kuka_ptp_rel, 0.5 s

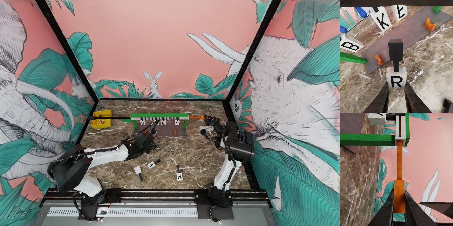R joints -17 112 41 71 -57 -90, 445 -301 159, 78 63 -1, 1 0 100, 18. L joints -51 90 44 -6 -23 -5, 301 72 83, 67 -16 -72, -47 -84 -26, 30. Camera -118 -55 897, 63 -1 -78, 0 -100 1

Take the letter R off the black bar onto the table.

R: GRIP(14.5)
L: PTP_REL {A1 2.91, A2 3.25, A3 11.35, A4 -26.40, A5 11.16, A6 1.54}
L: GRIP(26.0)
